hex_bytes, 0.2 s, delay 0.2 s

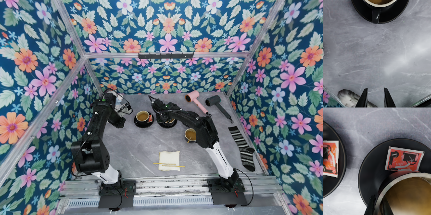R 10 808 552, -7 92 39, 98 -1 21, 11. L -251 703 437, 12 98 16, 81 0 -59, 21. Camera 876, 0 77 64, 100 0 0

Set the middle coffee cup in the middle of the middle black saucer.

7FF7FA8077F68017FBFFF800800800800800800C5B
